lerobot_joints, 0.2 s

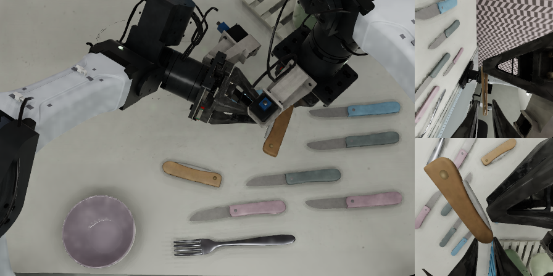R joints 25 107 98 -79 -12 -108, 304 -117 151, -7 21 -98, 70 70 10, 22. L joints -33 114 73 -6 75 -52, 274 -68 155, -38 -91 -18, 7 -22 97, 20. Camera -2 -3 853, 32 1 -95, 1 -100 -1
{"right_j1.pos": 25.1, "right_j2.pos": 107.2, "right_j3.pos": 98.3, "right_j4.pos": -79.3, "right_j5.pos": -12.1, "right_j6.pos": -108.5, "right_grip.pos": 24, "left_j1.pos": -32.7, "left_j2.pos": 114.4, "left_j3.pos": 73.4, "left_j4.pos": -6.2, "left_j5.pos": 75.4, "left_j6.pos": -52.3, "left_grip.pos": 22}

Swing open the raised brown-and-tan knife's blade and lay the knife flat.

{"right_j1.pos": 25.1, "right_j2.pos": 107.1, "right_j3.pos": 98.3, "right_j4.pos": -79.3, "right_j5.pos": -12.1, "right_j6.pos": -108.5, "right_grip.pos": 0, "left_j1.pos": -33.5, "left_j2.pos": 114.4, "left_j3.pos": 73.2, "left_j4.pos": -6.8, "left_j5.pos": 75.6, "left_j6.pos": -51.5, "left_grip.pos": 21}
